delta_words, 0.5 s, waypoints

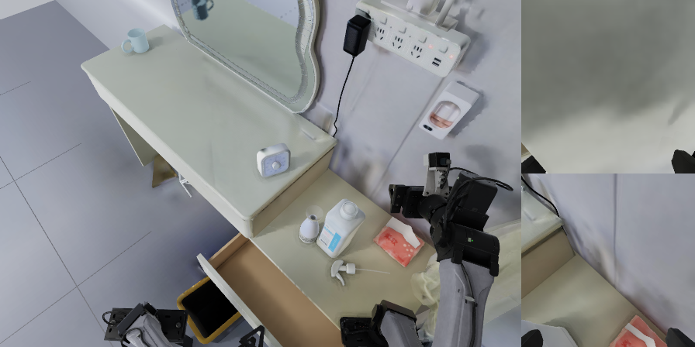R 359 634 381, 0 58 81, 100 3 -2, 92. L -14 1002 107, 51 31 80, -28 94 -19, 92. Camera 932, 0 83 56, 100 0 0

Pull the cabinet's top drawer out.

R right 0 L left 68 down 2 near 50 tipnear 9 ccw 4 tipleft 10
